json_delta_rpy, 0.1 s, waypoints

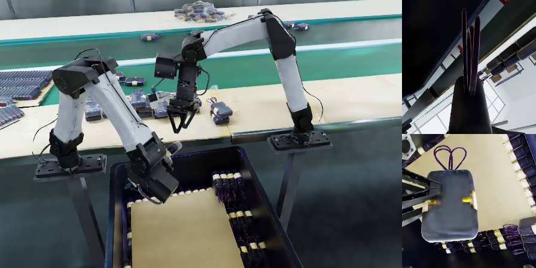R 3 31 118, -36 21 -91, 81 -41 -42, 84. L -51 92 54, 81 -40 -44, 59 55 59, 25. Camera -813 116 697, 79 -14 -60, -18 -98 0

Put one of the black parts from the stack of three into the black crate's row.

{"right": {"position": {"x": 23.4, "y": -39.2, "z": 6.2}, "rotation": {"roll": 1.9, "pitch": -8.6, "yaw": -9.5}, "grip": 0.89}, "left": {"position": {"x": -5.2, "y": -7.1, "z": -26.9}, "rotation": {"roll": -0.3, "pitch": 8.3, "yaw": 8.1}, "grip": 0.15}}
